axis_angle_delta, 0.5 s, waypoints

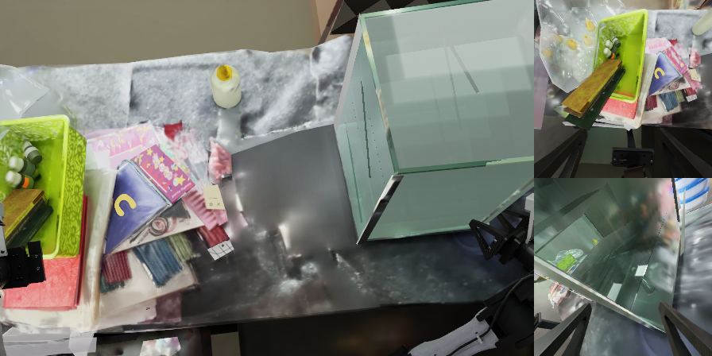R 286 -536 124, 80 56 -23, 37 -75 -54, 92. L 271 359 313, 47 2 -88, 2 -100 -2, 92. Camera -11 -49 1431, 31 -4 -95, -11 -99 0

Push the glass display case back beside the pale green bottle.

right position: 2.2 2.5 0.9; rotation: 0.99 -0.09 0.06 6.2
